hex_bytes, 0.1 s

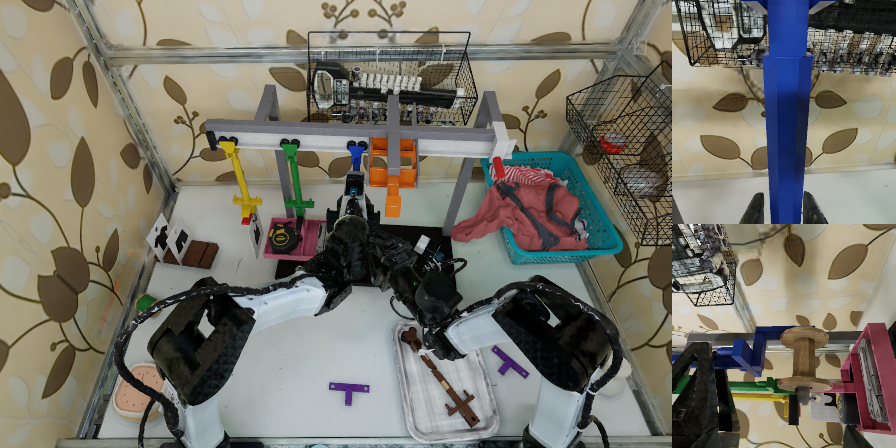R 67 686 496, -53 -11 84, -12 99 6, 68. L 27 601 566, 8 0 100, 100 0 -8, 21. Camera 881, -2 78 62, 100 2 0

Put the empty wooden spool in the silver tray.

7F8802800800800800474800800800800800800CA7
